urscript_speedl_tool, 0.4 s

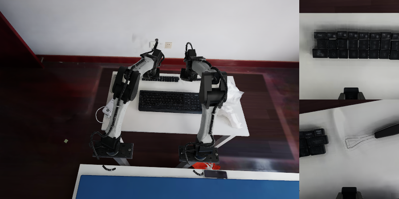R 248 864 654, 4 96 27, 98 1 -19, 13. L 15 875 675, -1 96 29, 100 2 -4, 13. Camera 952, 1 87 50, 100 -1 0

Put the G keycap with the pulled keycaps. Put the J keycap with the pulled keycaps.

speedl(in_tool([0.003, -0.026, 0.089, 0.04, -0.02, -0.17]), a=5) # right
rq_move(233) # right
speedl(in_tool([-0.001, -0.002, 0.080, 0.01, -0.02, 0.01]), a=5) # left
rq_move(232) # left
